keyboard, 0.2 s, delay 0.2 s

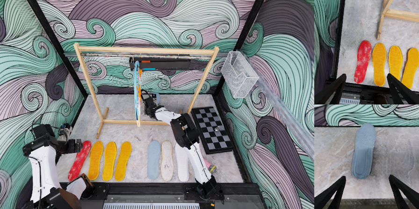R -22 811 656, 4 69 72, 100 -3 -2, 92. L -460 712 313, -5 91 41, 99 0 13, 89. Camera 877, 0 76 65, 100 1 0

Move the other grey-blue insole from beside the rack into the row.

R> a3 f2 w10 i1 e1
